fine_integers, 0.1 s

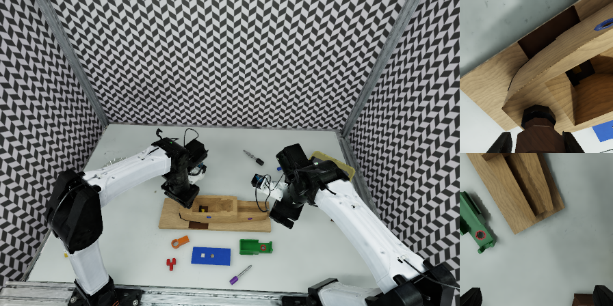R 238 -201 176, 24 10 -97, 88 -44 17, 91. L 276 110 105, -2 2 -100, -51 -86 -1, 42. Camera -110 -51 817, 65 2 -76, 4 -100 1
23756,-20077,17635,25968,16392,3940,9127,27578,10986,10536,-30141,8201,467,4209

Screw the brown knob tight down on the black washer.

23744,-20078,17626,25970,16392,3934,9158,28246,10233,10936,-31355,-909,149,4210
